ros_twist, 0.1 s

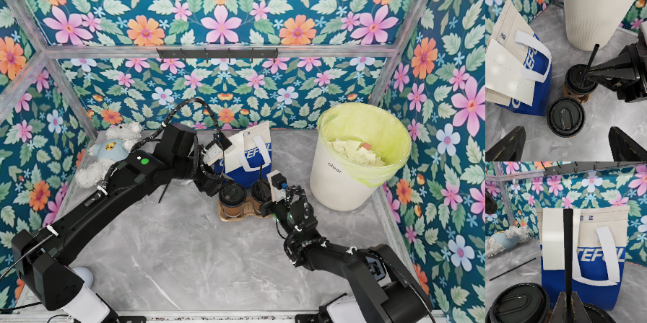R 354 -122 202, 87 50 0, 50 -87 0, 5. L 342 -9 277, 39 -66 -64, -86 -51 0, 82. Camera -113 -57 895, 62 -1 -78, -1 -100 0

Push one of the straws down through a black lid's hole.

right_twist: {linear: {x: 0.000, y: 0.003, z: -0.030}, angular: {x: 0.00, y: 0.00, z: 0.00}}
right_gripper: {position: 0.000}
left_twist: {linear: {x: 0.000, y: 0.000, z: 0.000}, angular: {x: 0.00, y: 0.00, z: 0.00}}
left_gripper: {position: 0.082}
